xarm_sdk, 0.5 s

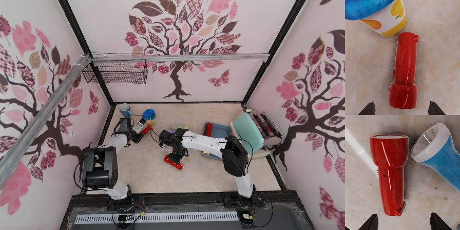R 212 32 84, 2 0 -100, 85 -53 2, 58. L 391 284 83, 60 -19 -78, -58 -77 -26, 57. Camera -125 66 879, 64 -1 -76, -2 -100 0
right.set_servo_cartesian([212.0, 31.7, 83.9, 178.8, -0.5, 57.7])
right.set_gripper_position(524)
left.set_servo_cartesian([390.8, 284.3, 82.9, -161.3, -34.7, -48.2])
left.set_gripper_position(516)

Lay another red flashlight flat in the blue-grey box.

right.set_servo_cartesian([204.7, 42.9, 76.0, 179.7, 0.4, 57.1])
right.set_gripper_position(526)
left.set_servo_cartesian([392.6, 282.3, 84.9, -160.6, -37.1, -52.2])
left.set_gripper_position(522)
